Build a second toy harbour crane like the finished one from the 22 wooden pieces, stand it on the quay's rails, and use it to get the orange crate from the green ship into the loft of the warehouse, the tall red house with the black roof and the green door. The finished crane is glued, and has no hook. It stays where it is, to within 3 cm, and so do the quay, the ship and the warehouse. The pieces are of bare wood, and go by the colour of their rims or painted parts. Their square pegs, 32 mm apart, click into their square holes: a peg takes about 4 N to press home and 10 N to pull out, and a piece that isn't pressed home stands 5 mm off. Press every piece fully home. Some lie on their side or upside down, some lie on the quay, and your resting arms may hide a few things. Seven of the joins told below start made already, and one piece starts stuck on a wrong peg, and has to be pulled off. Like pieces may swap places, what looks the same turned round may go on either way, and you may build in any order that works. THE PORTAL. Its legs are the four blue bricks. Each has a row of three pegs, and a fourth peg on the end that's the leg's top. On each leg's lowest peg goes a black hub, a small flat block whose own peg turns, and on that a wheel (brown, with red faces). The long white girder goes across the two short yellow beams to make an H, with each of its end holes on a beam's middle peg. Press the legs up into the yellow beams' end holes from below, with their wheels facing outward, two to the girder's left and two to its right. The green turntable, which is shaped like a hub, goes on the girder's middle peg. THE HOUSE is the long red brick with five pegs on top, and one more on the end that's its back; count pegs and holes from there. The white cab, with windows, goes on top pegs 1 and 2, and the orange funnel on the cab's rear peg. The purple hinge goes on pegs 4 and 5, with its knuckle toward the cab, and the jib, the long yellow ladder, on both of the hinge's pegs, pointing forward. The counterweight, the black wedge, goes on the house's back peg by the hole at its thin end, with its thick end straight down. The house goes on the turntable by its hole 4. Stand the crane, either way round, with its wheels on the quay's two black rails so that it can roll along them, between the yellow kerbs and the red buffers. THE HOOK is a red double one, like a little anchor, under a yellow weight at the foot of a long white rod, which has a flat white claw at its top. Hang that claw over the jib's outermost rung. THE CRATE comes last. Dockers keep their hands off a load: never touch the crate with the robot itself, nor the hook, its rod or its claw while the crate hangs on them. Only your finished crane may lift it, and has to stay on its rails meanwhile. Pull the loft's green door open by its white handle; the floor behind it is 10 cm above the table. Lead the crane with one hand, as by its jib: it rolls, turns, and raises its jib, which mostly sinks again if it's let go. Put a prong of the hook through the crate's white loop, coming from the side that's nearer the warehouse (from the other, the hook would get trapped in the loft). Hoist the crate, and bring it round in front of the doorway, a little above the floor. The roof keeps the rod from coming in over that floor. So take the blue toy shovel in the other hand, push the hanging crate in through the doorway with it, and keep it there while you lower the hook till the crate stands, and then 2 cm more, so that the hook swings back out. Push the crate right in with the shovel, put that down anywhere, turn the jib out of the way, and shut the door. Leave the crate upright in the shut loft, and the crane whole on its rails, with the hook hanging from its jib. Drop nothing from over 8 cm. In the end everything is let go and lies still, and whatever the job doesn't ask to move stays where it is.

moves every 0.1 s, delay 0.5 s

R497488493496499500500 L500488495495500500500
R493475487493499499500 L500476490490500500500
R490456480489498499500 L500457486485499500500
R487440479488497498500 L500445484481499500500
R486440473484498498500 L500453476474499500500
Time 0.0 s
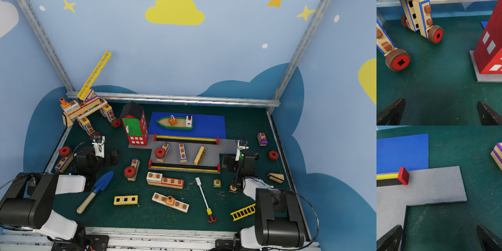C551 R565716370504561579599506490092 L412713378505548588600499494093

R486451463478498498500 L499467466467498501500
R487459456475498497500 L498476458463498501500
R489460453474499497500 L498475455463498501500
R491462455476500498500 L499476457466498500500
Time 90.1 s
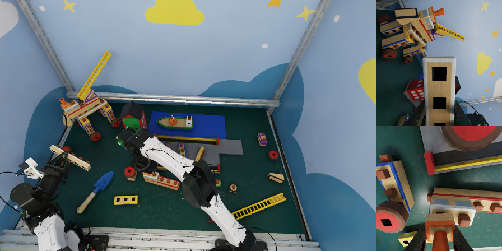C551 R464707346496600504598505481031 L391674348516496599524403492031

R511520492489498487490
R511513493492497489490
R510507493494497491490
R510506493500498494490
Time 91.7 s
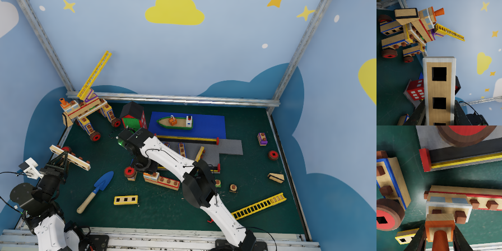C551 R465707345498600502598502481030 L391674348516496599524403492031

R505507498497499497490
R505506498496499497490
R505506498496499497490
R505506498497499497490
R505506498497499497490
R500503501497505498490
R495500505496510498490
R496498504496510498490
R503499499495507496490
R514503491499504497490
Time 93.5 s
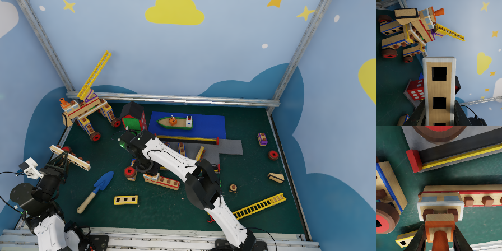C551 R467707343497600506596504473030 L391674348516496599524403492031

R495500507504501503490
R499501504503501502490
R500500503
R500501502
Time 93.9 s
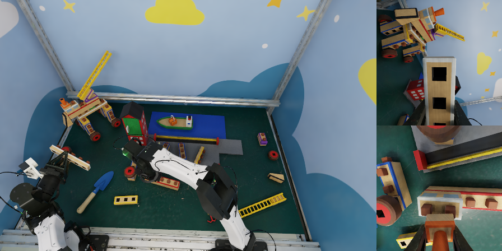C551 R467707342488597521595517475030 L391674348516496599524403492031

R501500502
R501500502
R501500502
R501500502
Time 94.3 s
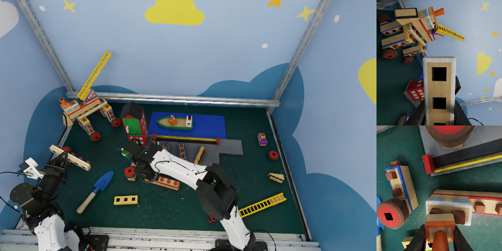C551 R465708343485596524595521475030 L391674348516496599524403492031

R501500502
R501500502
hold
hold
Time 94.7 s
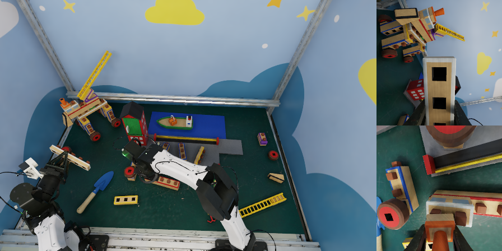C551 R465708343484596525594522475030 L391674348516496599524403492031

hold
hold
hold
hold
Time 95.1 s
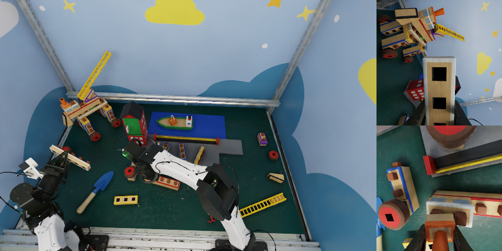C551 R465708344484595526594523475030 L391674348516496599524403492031

R499499501
R497498504
R495497506500500501490
R493496507
R491496508
R492497507
R495500505
R498502504
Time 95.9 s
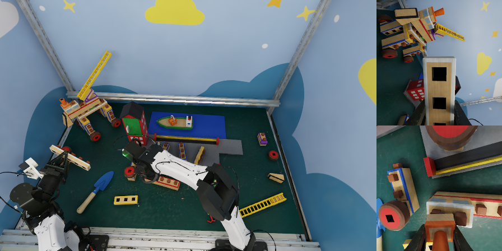C551 R465708344484595526594523475030 L391674348516496599524403492031

R498502503
R498502503
R498502503
R498502503
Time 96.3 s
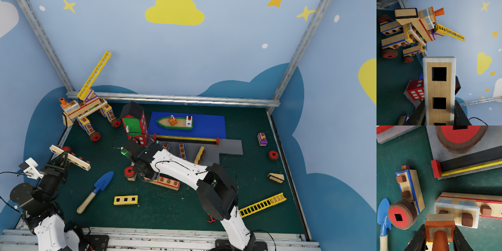C551 R463706345482594528594525476030 L391674348516496599524403492031

R498502503
R498502503
R499502503
hold
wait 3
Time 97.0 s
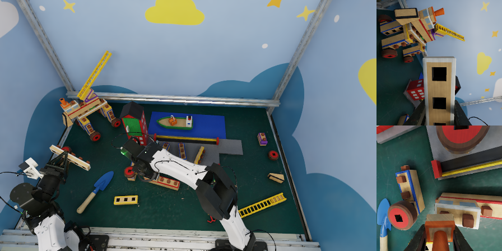C551 R463707346483595528594524476030 L391674348516496599524403492031

R500503499
R500505499
R501506498
R502507497498499500490
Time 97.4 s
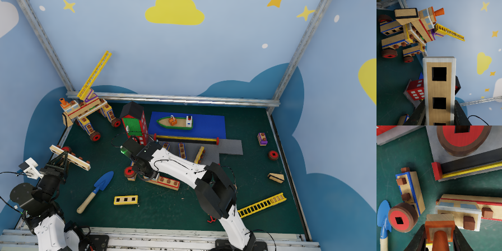C551 R463707346483595527594524475030 L391674348516496599524403492031

R502507497
R502507497
R502507497
R502507497
R502507497
R502507497
R502507497
R502507497
R502507497
R502507497
R502507497
R502507497
R502507497
R502507497
R502507497
R501501499499500498490
R500495501500500498490
R502492498
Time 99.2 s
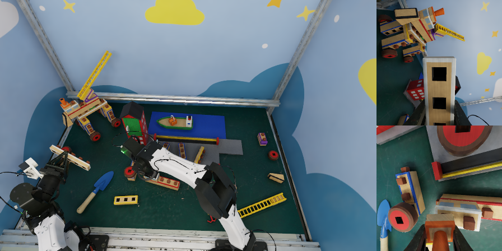C551 R463707346483595527594524475031 L391674348516496599524403492031

R503489496
R505489493
R505489492
R503488493
R504488494
R503487495
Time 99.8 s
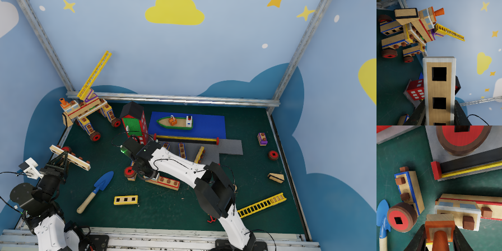C551 R463707346484595526594523475031 L391674348516496599524403492031

R502489496
R502491496
R501491496
R501493497
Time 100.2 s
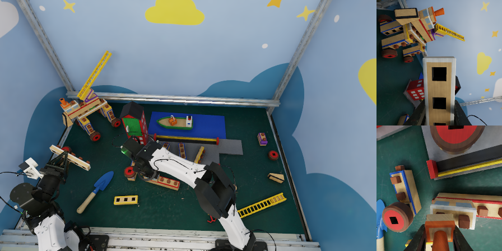C551 R464707345485596525594521475031 L391674348516496599524403492031

R501495496
R501495497
R501495497
R501495496
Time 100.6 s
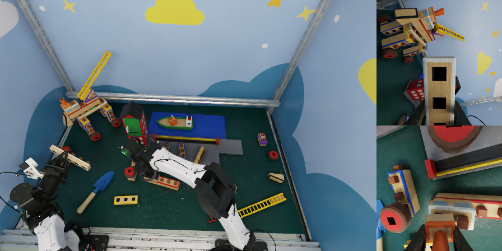C551 R465708345485596525594521475031 L391674348516496599524403492031

R501495496
R501495497
R501495497
R501495496
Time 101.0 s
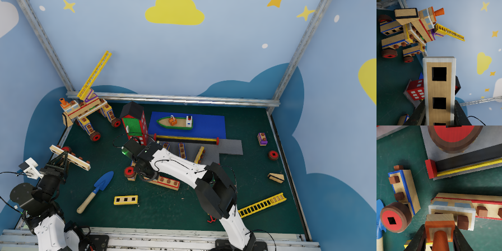C551 R465708345485596525594522475031 L391674348516496599524403492031

R501495497
R501495496
R501495496
R501495497
R501495497
R501495496
R501495497
R501495497
R501495496
R501495496
R501491496
R500487495
R500487495
R500488495
R500489495
R500492495
R500492495
R500492495
R500492495
R500492495
R501493495
R502493498
R503492500
R502492501
R502492501
R502492501
R502492501
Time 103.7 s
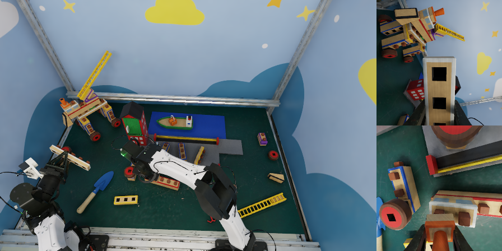C551 R464708344485596525595522476030 L391674348516496599524403492031

R502492501
R502492501
R502492501
R501493501
R501495501
R501498501
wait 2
R500504501
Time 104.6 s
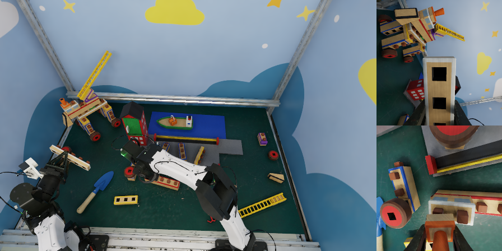C551 R464707343485595526594522475030 L391674348516496599524403492031

R500507501
R500509501
R498510502
R496506503
R496506503
R496508503
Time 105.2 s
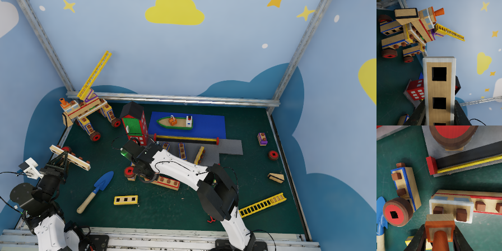C551 R465706343485595526594522475030 L391674348516496599524403492031

R496509503
R496508503
R497508503
R497508503
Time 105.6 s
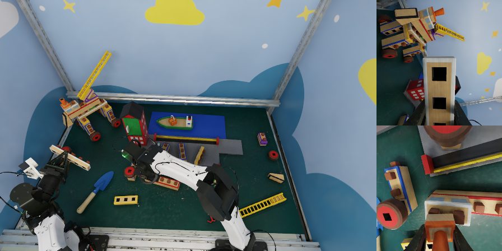C551 R465708343485595526594521475030 L391674348516496599524403492031

R497508503
R497508503
R497508503
R497508503
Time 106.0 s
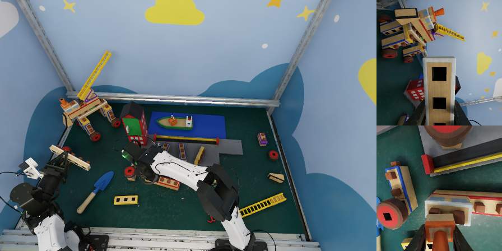C551 R465708343485595526594522475030 L391674348516496599524403492031

R497507503
R497507502
R497507502
R497507502
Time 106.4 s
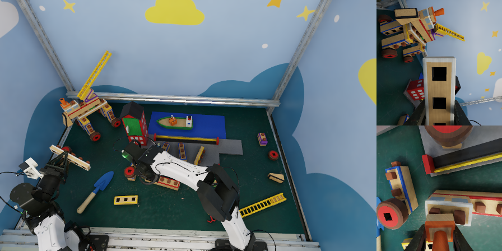C551 R465708343484595526594522475030 L391674348516496599524403492031

R497507502
R497507501
R497507501
R497507501
R497507501
R496506503
R495505506499500501490
R494504508
R492503510498500502490
R491502512498500502490
R492502510498500502490
R495503506
R496504503497499500490
R496504502497498500490
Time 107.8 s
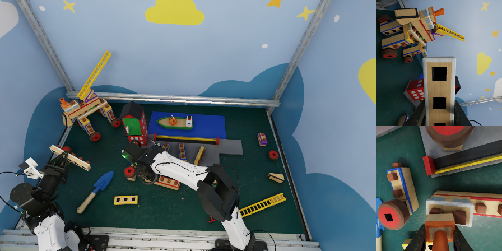C551 R465708344484595527594523475030 L391674348516496599524403492031

R496504502497498500490
R497503502
R497503502
R497503502
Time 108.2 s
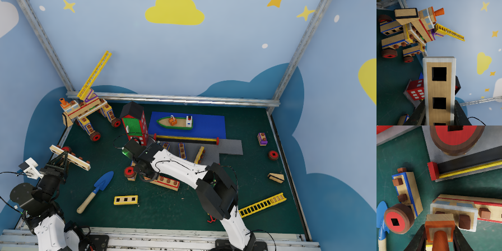C551 R464708346483595528593524474030 L391674348516496599524403492031

R497503502
R497503502
R498503501
R499503501
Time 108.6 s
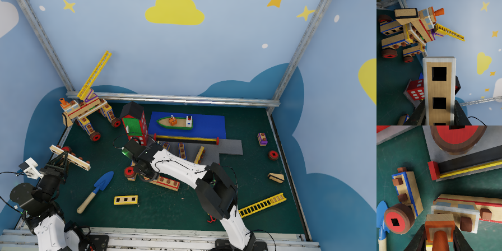C551 R464708346483595527593525474030 L391674348516496599524403492031

R499503500
R499503500
R499503500
R499503500
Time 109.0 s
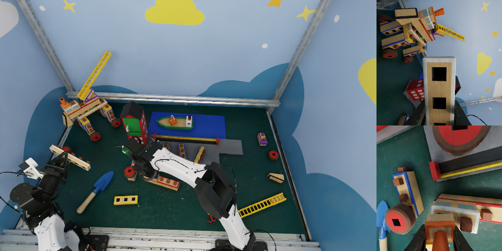C551 R463708346482595526594524474031 L391674348516496599524403492031

R499503500
R499503500
R499503500
R499503500
R499503500
R500503500
R500501500
R501500500
R502501499
R503503498499501498490
R503503498
R503503498
R504503498
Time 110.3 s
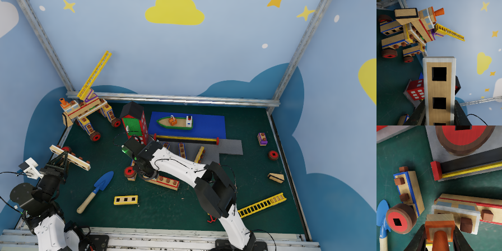C551 R463708346482595525594525475030 L391674348516496599524403492031

R504503498
R504503498
R504503498
R504503498
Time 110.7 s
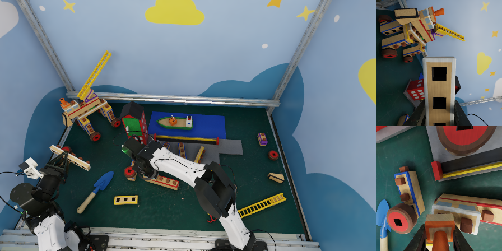C551 R463708346482595525594524475030 L391674348516496599524403492031

R503503498
R503503498
R502502499
R501502499
R501502499
R501502499
hold
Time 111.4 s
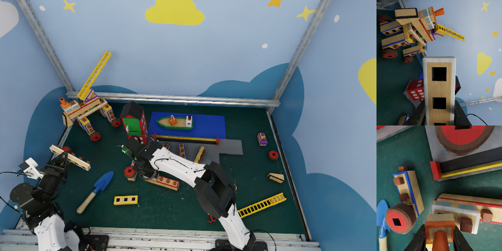C551 R463708346482595525594524475030 L391674348516496599524403492031

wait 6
R499503502498502497490
R497504504496504495490
R497504504492503492490
R498505503490502492490
R502507500487501491490
R507509497485501490490
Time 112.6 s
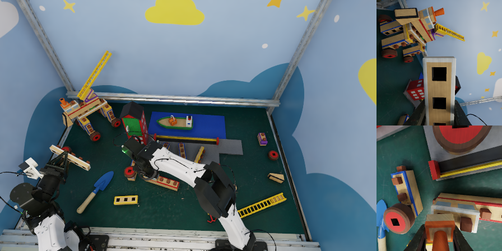C551 R463708346483596524594523475030 L391674348516496599524403492031

R513510495483501488490
R518510493481501486490
R523515491484500486490
R527520488486500486490
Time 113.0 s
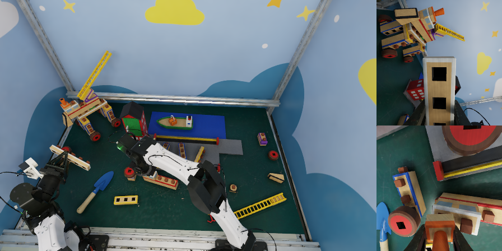C551 R460707348488597519594517472030 L391674348516496599524403492031

R530524487488500485490
R527528490490499485490
R528534488491499483490
R530539486493499481490
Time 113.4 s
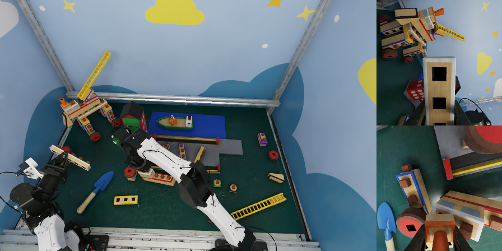C551 R456708349490599509594512470030 L391674348516496599524403492031

R532540486492499483490
R533540487490499485490
R532539488487499484490
R531539490484499483490
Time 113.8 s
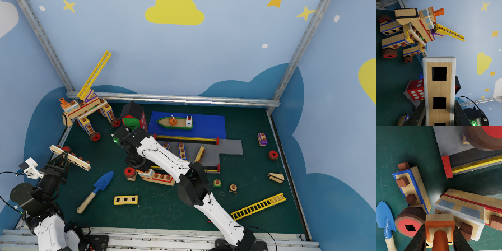C551 R456708349490599505594511469031 L391674348516496599524403492031

R527529491485499482490
R526520492489499484490
R528520491491498484490
R528521491492498485490
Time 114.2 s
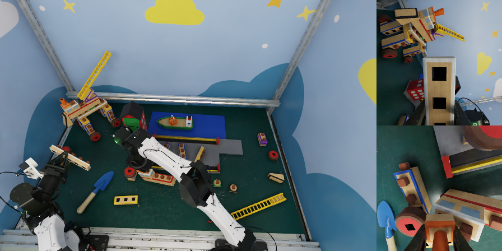C551 R457708349488599506594513469030 L391674348516496599524403492031

R527520492492498486490
R527520492492498486490
R527520491492498486490
R527520492492498486490
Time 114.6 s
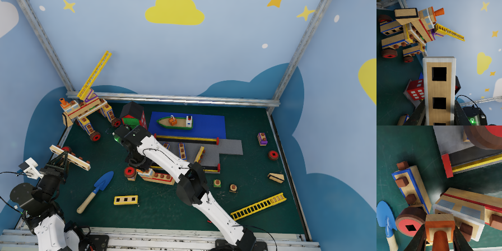C551 R456708349489599502594511468031 L391674348516496599524403492031

R527520492492498486490
R527520492492498486490
R527520492493498486490
R527520492493498486490
